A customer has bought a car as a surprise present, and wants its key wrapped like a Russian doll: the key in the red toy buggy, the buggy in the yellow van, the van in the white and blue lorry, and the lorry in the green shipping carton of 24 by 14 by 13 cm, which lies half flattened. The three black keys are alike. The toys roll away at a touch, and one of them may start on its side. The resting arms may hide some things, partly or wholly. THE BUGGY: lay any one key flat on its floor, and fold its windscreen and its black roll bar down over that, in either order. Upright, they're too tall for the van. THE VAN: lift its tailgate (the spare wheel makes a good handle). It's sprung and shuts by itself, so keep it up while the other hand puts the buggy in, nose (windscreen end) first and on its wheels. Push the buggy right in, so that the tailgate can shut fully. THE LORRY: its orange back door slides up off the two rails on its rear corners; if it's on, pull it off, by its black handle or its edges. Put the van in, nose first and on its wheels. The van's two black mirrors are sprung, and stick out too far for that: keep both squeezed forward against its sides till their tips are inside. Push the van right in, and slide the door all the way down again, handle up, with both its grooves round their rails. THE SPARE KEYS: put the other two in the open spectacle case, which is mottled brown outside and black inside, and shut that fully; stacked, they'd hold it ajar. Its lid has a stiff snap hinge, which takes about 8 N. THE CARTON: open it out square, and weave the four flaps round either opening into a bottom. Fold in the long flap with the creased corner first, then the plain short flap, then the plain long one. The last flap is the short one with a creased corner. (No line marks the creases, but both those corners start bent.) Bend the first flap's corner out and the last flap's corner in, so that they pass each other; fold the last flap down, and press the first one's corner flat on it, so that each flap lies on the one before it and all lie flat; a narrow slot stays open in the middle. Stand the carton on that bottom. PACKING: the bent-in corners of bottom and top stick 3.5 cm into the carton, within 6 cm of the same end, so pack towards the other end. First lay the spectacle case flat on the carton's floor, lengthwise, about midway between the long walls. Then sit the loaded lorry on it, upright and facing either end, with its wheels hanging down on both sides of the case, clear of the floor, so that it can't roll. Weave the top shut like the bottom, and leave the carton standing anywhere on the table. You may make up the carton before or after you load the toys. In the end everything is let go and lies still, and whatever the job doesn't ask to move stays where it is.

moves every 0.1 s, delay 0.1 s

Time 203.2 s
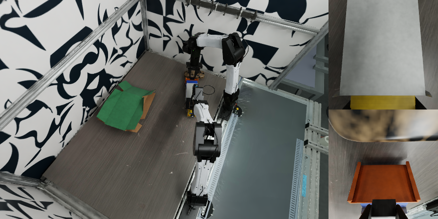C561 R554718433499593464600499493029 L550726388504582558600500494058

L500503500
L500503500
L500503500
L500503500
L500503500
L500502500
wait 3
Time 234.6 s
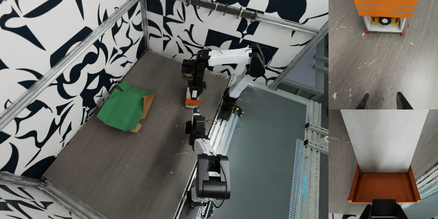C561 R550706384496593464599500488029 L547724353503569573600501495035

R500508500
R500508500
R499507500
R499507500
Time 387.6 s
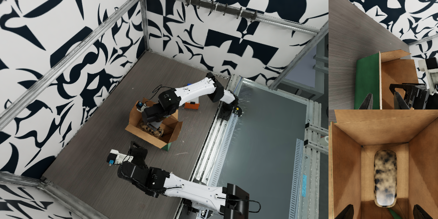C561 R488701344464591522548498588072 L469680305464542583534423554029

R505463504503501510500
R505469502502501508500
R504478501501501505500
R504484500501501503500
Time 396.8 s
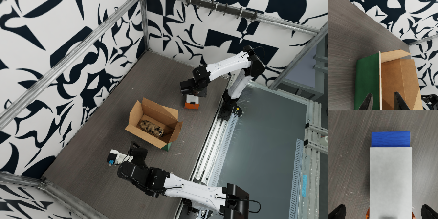C561 R549707395502590544599504489091 L469680305464542583534423554029

R507504500499500496500
R505502500499500497500
R504502500
R504501500
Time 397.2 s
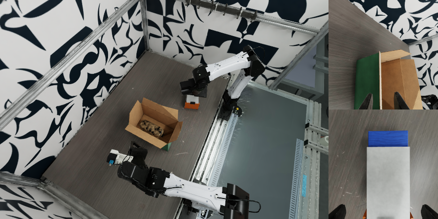C561 R550708395503590543599503488091 L469680305464542583534423554029

R504501500
R504501500
R505507505
R506513510
R505518514
R501518513
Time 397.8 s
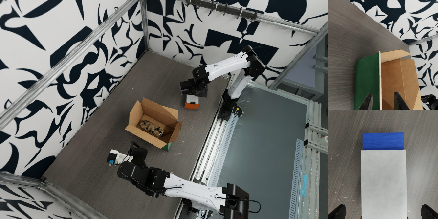C561 R552711397506590543599499486091 L469680305464542583534423554029

R497516511
R495516510500497502500
R494515509501498502500
R494514507501498502500
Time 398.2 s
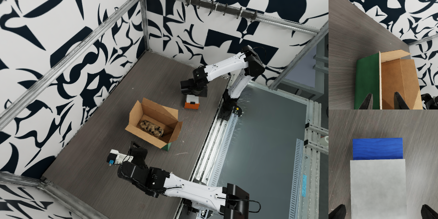C561 R554716401508590543599498486091 L469680305464542583534423554029

R494510505501498502500
R494510505501498502500
R495510504
R496510504
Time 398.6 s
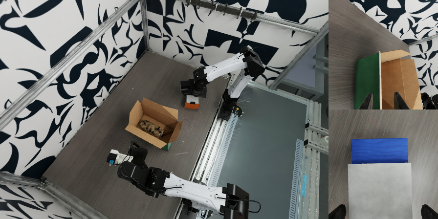C561 R553719402506590542599500486091 L469680305464542583534423554029

R496510504
R496510504
R497511504
R497510504
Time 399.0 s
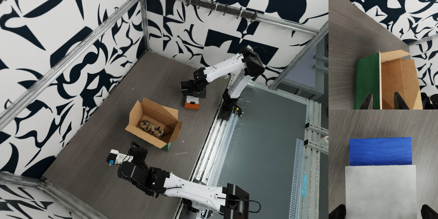C561 R553722403505591542599501486091 L469680305464542583534423554029

R497507503
R497505503
R498504502
R499504502501498498500
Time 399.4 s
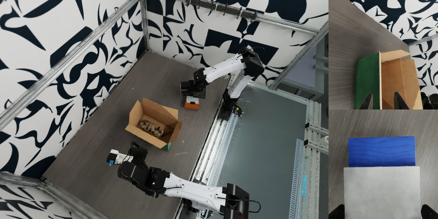C561 R552723403504591542599502486091 L469680305464542583534423554029

R499504502501498498500
R499504502502498498500
R499504502
R499504502
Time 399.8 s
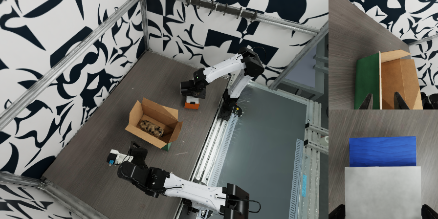C561 R552723403504591542599502487091 L469680305464542583534423554029

R499504503
R499504503
R499503502
R499501502
R500501503
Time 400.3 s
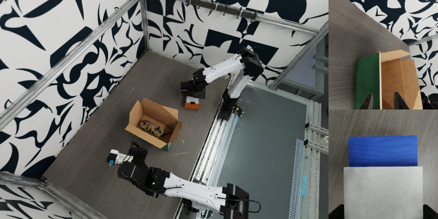C561 R552724403504591542599501487091 L469680305464542583534423554029

R500501503
R500501502
R499501502
R499501502
R500501503
R500501503
R500501503
R499501502
R499501502
R499501502
R499501502
R499501502
hold
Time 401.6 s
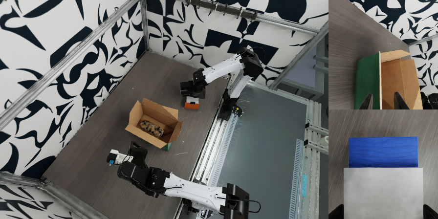C561 R552724403505590543599501488091 L469680305464542583534423554029

hold
hold
hold
hold
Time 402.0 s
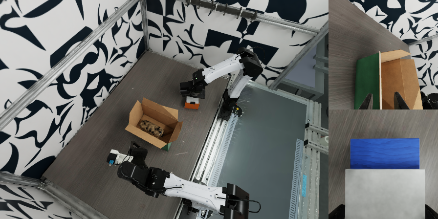C561 R552724404505590544599501488091 L469680305464542583534423554029

R501500500499500500468
R501500500499500500468
R501500499499500500483
R500500499499501500487
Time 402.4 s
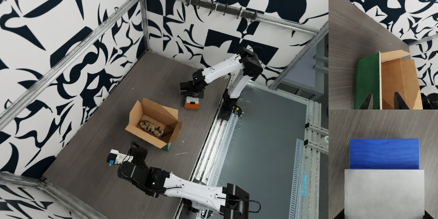C561 R552724404505590544599500488074 L469680305464542583534423554029

R500500499499501500487
R500500499499501500487
R500485498500500500490
R499471497500499500490
R496449494501495501490
R490431493503492503490
R486420489505488505490
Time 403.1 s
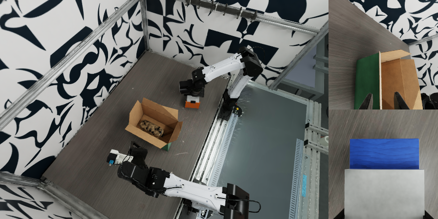C561 R551719403506590543599498490074 L469680305464542583534423554029

R487416488506486505490
R488418487508485504490
R488420488509484504490
R483424485510484507490
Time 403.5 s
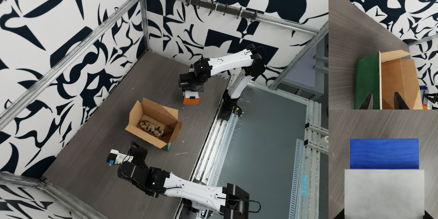C561 R544697396494590543600505504074 L469680305464542583534423554029

R478430483510484510490
R472435480509484514490
R467437478508484517490
R461439475509484518490
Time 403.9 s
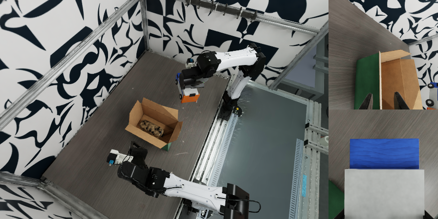C561 R535678387478587544597513522074 L469680305464542583534423554029

R456441472509484519490
R457450473509486517490
R461456477508488516490
R464459480508489515490
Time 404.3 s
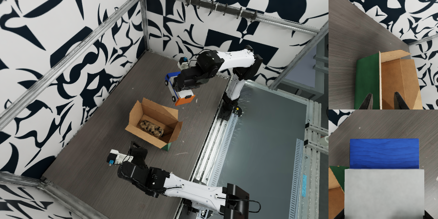C561 R523667376462582542589522539074 L469680305464542583534423554029

R474464489507493514490
R472465487507492514490
R469465484507491515490
R462463478507490517490
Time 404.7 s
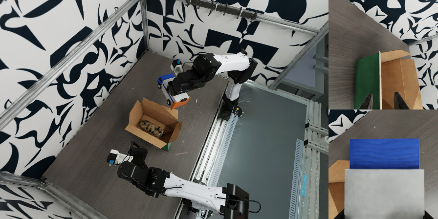C561 R515664370455579542584522549074 L469680305464542583534423554029

R469466483506492516490
R467469481506492516490
R465469480507491516490
R460468476507489518490
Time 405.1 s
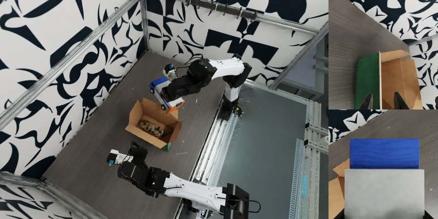C561 R507663363449576540577520560074 L469680305464542583534423554029

R457474473508487517490
R457478472509485516490
R462475478508488516490
R464478480509487514490
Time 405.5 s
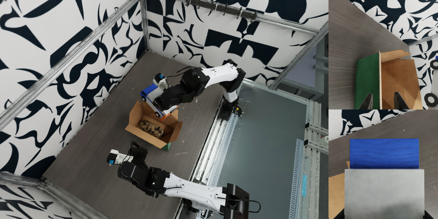C561 R498667355443573538567515573074 L469680305464542583534423554029

R467482481511487511490
R469489485512487507490
R472494487511488505490
R478486491507492507490
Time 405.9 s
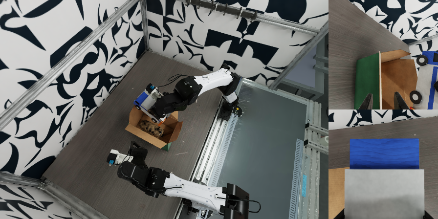C561 R491674350441572537555502583074 L469680305464542583534423554029

R483481494501495508490
R485477496497497509490
R486477496495498508490
R487477495494499509490
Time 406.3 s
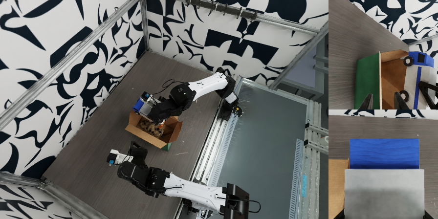C561 R489680348444573538549492587074 L469680305464542583534423554029

R489480496494500508490
R490481498493501507490
R490481499493501507490
R489480499492501508490
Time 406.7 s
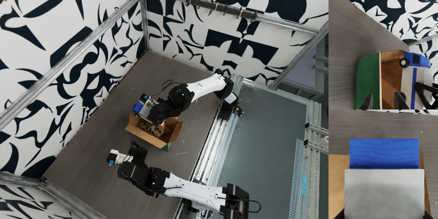C561 R489683347446576536547491588074 L469680305464542583534423554029

R490480499492501508490
R490481498492501508490
R490481498493502508490
R490479497494502508490
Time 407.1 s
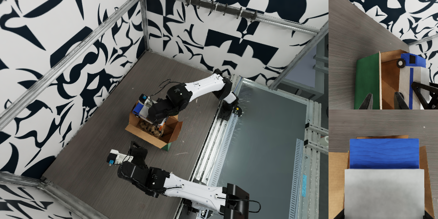C561 R489685347449579534547492588074 L469680305464542583534423554029

R490478497494502509490
R490475497494502511490
R491472499494502511490
R491472499494502512490
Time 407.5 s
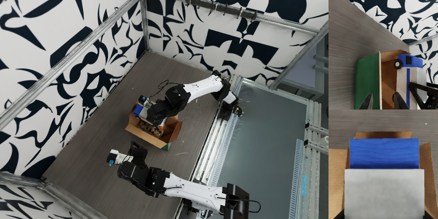C561 R488686347451580533546491588074 L469680305464542583534423554029

R491471499494502512490
R490471499495502512490
R490469499494502513490
R490468499494502513490
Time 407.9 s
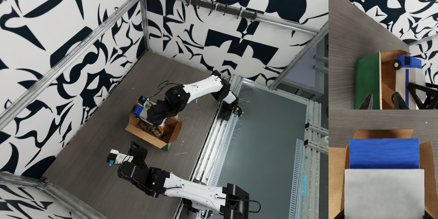C561 R489687347452581533546491588074 L469680305464542583534423554029

R490468500494502513490
R490468500494502513490
R490468500494502513490
R490467499494502513490
R490466499494502513490
R490466499494502513490
R490466499494502513490
R490466499494502513490
R490466499494502513490
R490468499495502513490
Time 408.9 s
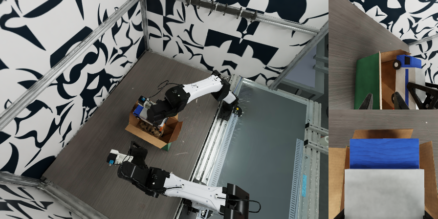C561 R488687347451581533546492588074 L469680305464542583534423554029

R492473499495502511490
R496478500497502508490
R498479501498501507490
R499480502498501506490
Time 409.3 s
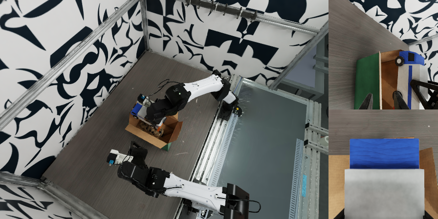C561 R486684346447579531547497588074 L469680305464542583534423554029

R500484502499501505490
R500484502499501505490
R500479503499501505490
R500475503499501505490
R500476503499501505490
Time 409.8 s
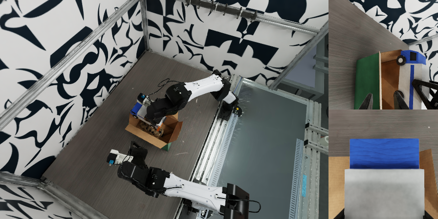C561 R486682346446579530547498588074 L469680305464542583534423554029

R500488503500501503490
R500507502
R500513501502501498490
R499512500
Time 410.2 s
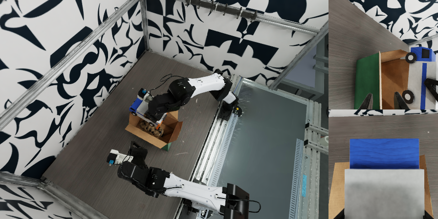C561 R486677346444577529547501588074 L469680305464542583534423554029

R498505500
R497499499500501504490
R497493499499501505490
R498489500499501505490
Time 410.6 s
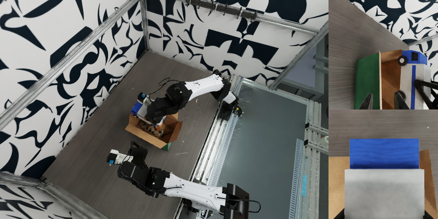C561 R487683346447579531547497588074 L469680305464542583534423554029

R499486500499501505490
R499486501499501505490
R500486501499501505490
R499486501499501505490
R499486501499501505490
R500486501499501505490
R500486501499501505490
R499486501499501505490
R499486501499500505490
R500486501499500505490
R500486501499500505490
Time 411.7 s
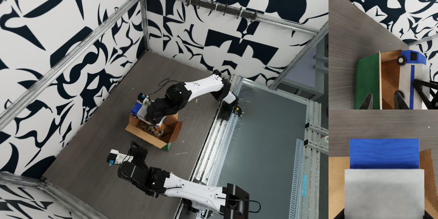C561 R486683346447579531547498588074 L469680305464542583534423554029

R500486501499500505490
R500486501499501504490
R500486501499500504490
R501486501499500504490
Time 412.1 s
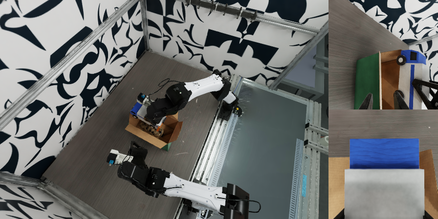C561 R486683346446579530547498588074 L469680305464542583534423554029

R500487501500500504490
R500487501500501504490
R500487501500501504490
R500487501500501504490
R500489501500500504490
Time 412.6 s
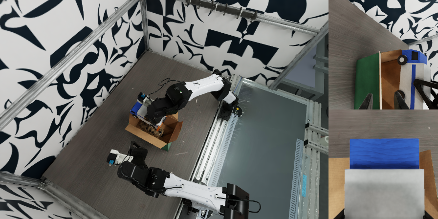C561 R486682346446578530547499588074 L469680305464542583534423554029

R501490501500500503490
R501490501500500503490
R501490501500500504490
R501490501500501504490
R501490501500500503490
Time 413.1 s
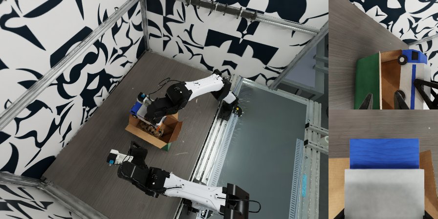C561 R486683346446579530547499588074 L469680305464542583534423554029

R500487501500501504490
R500487501500501504490
R500501502498501499490
R500516502496501494490
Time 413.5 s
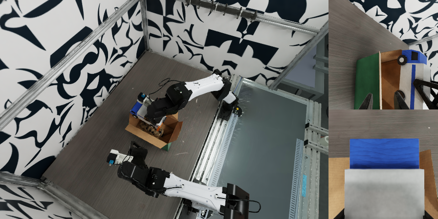C561 R486682346446578530547499588074 L469680305464542583534423554029

R500531501494501490490
R500543500493500486490
R500554497493500485490
R501559494493499484490
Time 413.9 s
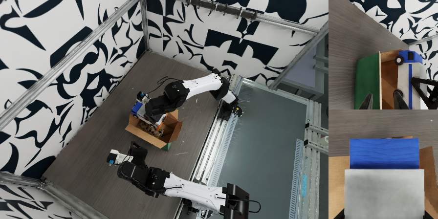C561 R486687348451583527549501587074 L469680305464542583534423554029

R502550493495499487490
R500543492495499492490
R499536493496499496490
R500532494497499497490
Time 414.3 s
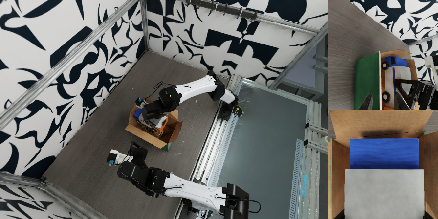C561 R487700348462589524549497587074 L469680305464542583534423554029

R499520495497499499490
R497510495497500502490
R498507496497500502490
R500508497
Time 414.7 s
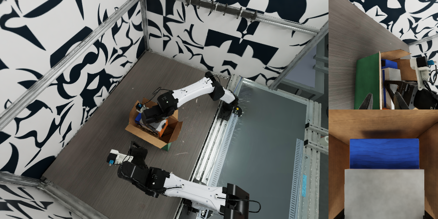C561 R486708347464590524548497587074 L469680305464542583534423554029

R502505498
R502503498
R502503498
R502502498
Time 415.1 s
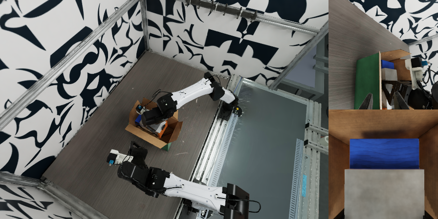C561 R486712347464590524548496587074 L469680305464542583534423554029

R502498498
R503496499
R503495499
R504495499
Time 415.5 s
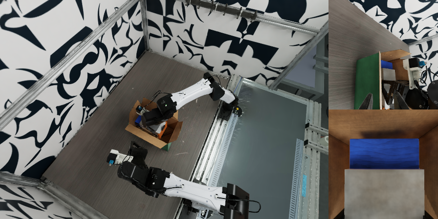C561 R486714347464590523548497587074 L469680305464542583534423554029

R504493499
R504493499
R504493499
R503493499
R502493499
